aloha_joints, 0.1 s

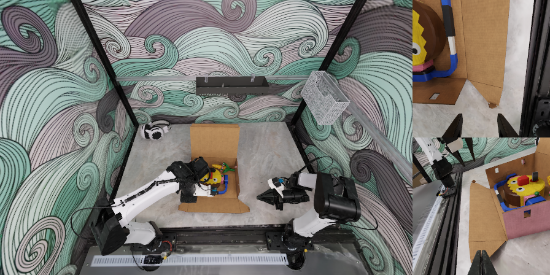R joints -15 93 34 -76 -71 -120, 159 -181 116, 3 97 -22, 95 -10 -29, 0. L joints -48 77 65 -73 -1 45, 159 130 147, 8 -6 -100, -100 5 -8, 36. Camera -128 62 890, 65 0 -76, -1 -100 -1
[-0.831, 1.335, 1.135, -1.274, -0.016, 0.777, 0.41, -0.264, 1.626, 0.594, -1.334, -1.245, -2.087, 0.00]

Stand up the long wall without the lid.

[-1.006, 1.253, 0.985, -1.140, -0.249, 0.567, 0.41, -0.264, 1.626, 0.594, -1.334, -1.245, -2.087, 0.00]
